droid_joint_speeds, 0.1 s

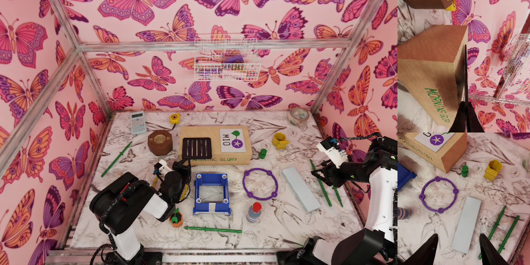R joints -34 69 67 -71 -37 -62, 251 -350 215, 53 36 -77, 56 -83 -1, 54. L joints -35 100 21 71 -20 -94, 361 119 115, 96 -26 -13, 13 -1 99, 3. Camera -128 62 880, 64 1 -77, 0 -100 -1

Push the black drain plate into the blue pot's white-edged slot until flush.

[0.87, -0.09, -0.22, 0.39, 0.29, 0.39, 0.68, 0.04, -1.03, 0.14, -1.74, 0.21, 0.21, 1.00]
